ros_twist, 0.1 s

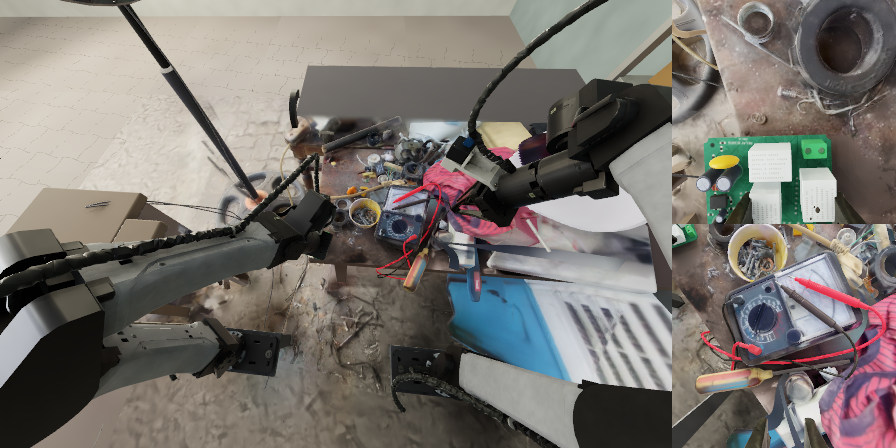R 303 -229 203, 23 35 -91, 82 -57 -1, 22. L 273 69 30, 37 -10 -92, -27 -96 -1, 45. Camera 66 -18 574, 43 7 -90, 9 -100 -3

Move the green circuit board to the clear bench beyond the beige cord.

right_twist: {linear: {x: 0.000, y: 0.000, z: 0.000}, angular: {x: 0.00, y: 0.00, z: 0.00}}
right_gripper: {position: 0.022}
left_twist: {linear: {x: 0.016, y: -0.015, z: 0.144}, angular: {x: -0.06, y: -0.09, z: 0.00}}
left_gripper: {position: 0.037}
